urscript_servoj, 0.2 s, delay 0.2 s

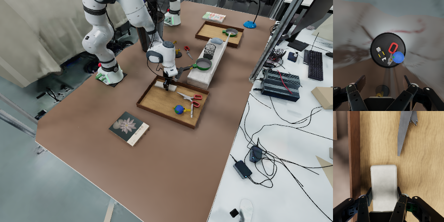R joints 12 16 2 -145 -3 161 9, 440 -414 17, 0 0 -100, 14 -99 0, 56. L joints -38 1 -45 -123 1 123 86, 73 -7 245, 1 0 -100, -18 98 0, 87. Camera 839 -1129 866, -29 49 -82, 87 49 -1
servoj([0.2080, 0.2772, 0.0392, -2.5377, -0.0500, 2.8126, 0.1611]) # right
rq_move(92) # right
servoj([-0.6572, 0.0256, -0.7938, -2.1394, 0.0245, 2.1541, 1.4991]) # left
rq_move(3) # left

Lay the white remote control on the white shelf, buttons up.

servoj([0.1619, 0.1680, 0.0986, -2.5517, 0.0451, 2.7266, 0.0524]) # right
rq_move(210) # right
servoj([-0.6507, -0.0593, -0.7734, -2.1172, -0.0532, 2.1012, 1.5274]) # left
rq_move(2) # left
